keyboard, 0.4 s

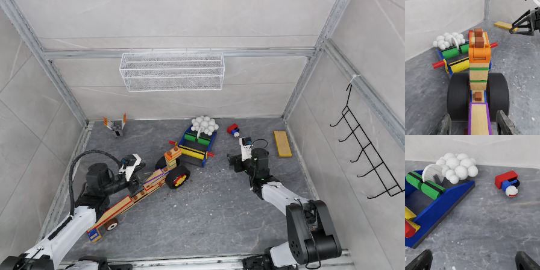R 172 788 503, -31 47 83, 95 11 29, 81. L -204 729 389, 70 31 64, 67 -1 -74, 45. Camera 912, 2 79 61, 100 -2 0

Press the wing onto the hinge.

R> d42 f10 w16 k4 e3 l1 L> d1 f4 s2 k1 e2 l1
